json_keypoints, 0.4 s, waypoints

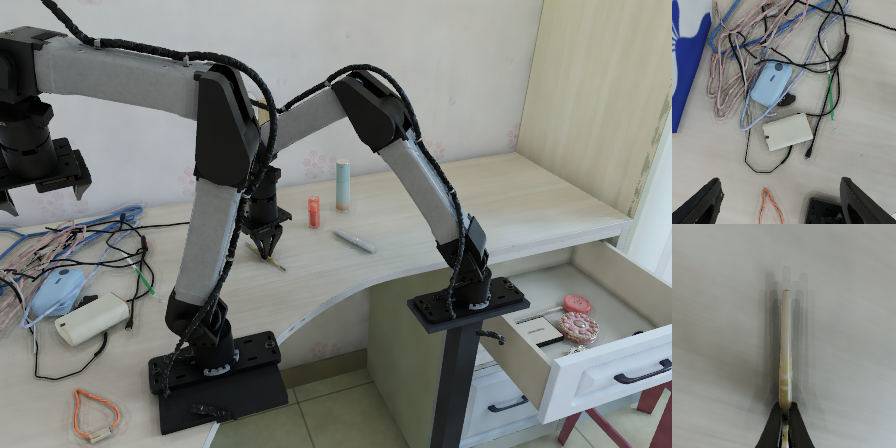R 280 88 13, 0 2 -100, 39 -92 -1, 7. L 147 426 263, 47 11 -87, 24 -97 1, 81. Camera -614 244 605, 82 -29 -50, -33 -94 0
{"right": {"points": [279.8, 85.7, 133.2, 274.6, 99.8, 13.5, 284.9, 75.3, 13.1]}, "left": {"points": [89.8, 413.1, 367.8, 158.9, 377.2, 263.4, 134.5, 475.2, 262.5]}}

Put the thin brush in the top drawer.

{"right": {"points": [267.5, 57.6, 285.8, 271.9, 77.2, 167.1, 279.2, 57.4, 165.9]}, "left": {"points": [89.9, 413.1, 367.7, 159.0, 376.6, 263.4, 134.4, 475.7, 262.4]}}
